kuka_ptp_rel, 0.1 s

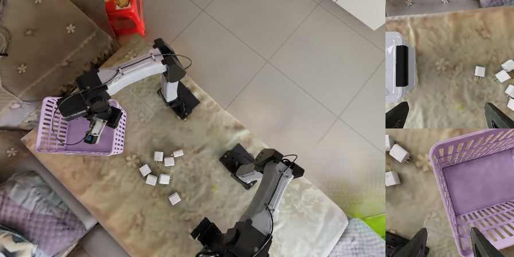R joints -14 81 87 -82 -8 -43, 272 -272 234, 29 7 -96, 50 -86 9, 56. L joints 12 77 98 -83 6 12, 277 269 300, 46 -1 -89, -3 -100 0, 92. Camera 128 47 987, -10 -11 -99, -74 67 0

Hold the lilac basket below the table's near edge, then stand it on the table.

R: PTP_REL {A1 0.10, A2 0.50, A3 -0.35, A4 0.10, A5 0.18, A6 -1.66}
R: GRIP(52.0)
